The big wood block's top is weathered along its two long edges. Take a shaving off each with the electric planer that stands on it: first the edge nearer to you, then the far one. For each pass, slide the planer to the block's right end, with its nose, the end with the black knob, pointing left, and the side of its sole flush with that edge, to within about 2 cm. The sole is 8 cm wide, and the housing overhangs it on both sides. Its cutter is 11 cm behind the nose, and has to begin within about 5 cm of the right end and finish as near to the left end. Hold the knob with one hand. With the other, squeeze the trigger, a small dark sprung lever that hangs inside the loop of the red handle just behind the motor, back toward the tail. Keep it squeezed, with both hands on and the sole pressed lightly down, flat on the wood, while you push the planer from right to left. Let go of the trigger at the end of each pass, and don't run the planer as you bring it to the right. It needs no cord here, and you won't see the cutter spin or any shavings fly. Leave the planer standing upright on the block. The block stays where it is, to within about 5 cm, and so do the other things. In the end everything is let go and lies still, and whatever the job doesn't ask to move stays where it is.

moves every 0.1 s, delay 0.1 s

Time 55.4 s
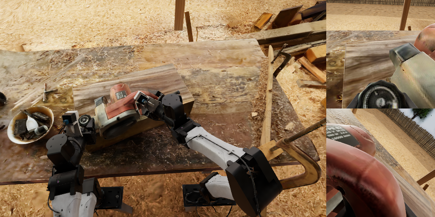C557 R478647367437524574556449565060 L423650342496524597600500504050

R501501498
R501502498
R501501498
R500502498
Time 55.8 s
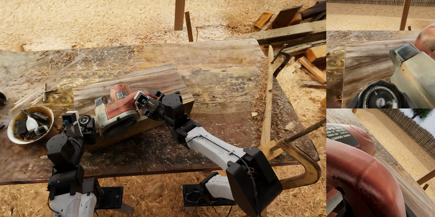C557 R478647367437524574556449565060 L423650342496523597600500504050

R500501498
hold
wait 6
R494507495500495498500 L492501500500497502490
R490512491498491498500 L485502499499493503490
